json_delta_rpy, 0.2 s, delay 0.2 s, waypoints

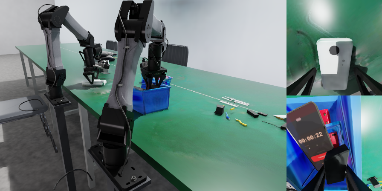R 339 -55 91, 2 8 -100, 98 -18 0, 43. L 254 420 32, 9 -8 -99, -64 -77 0, 92. Camera -200 -702 361, 56 75 -35, 80 -60 0

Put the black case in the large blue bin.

{"right": {"position": {"x": 0.2, "y": -1.1, "z": 0.3}, "rotation": {"roll": 1.7, "pitch": -0.4, "yaw": 0.0}, "grip": 0.00}, "left": {"position": {"x": -0.3, "y": 0.7, "z": -9.1}, "rotation": {"roll": 0.0, "pitch": 0.4, "yaw": -0.6}}}
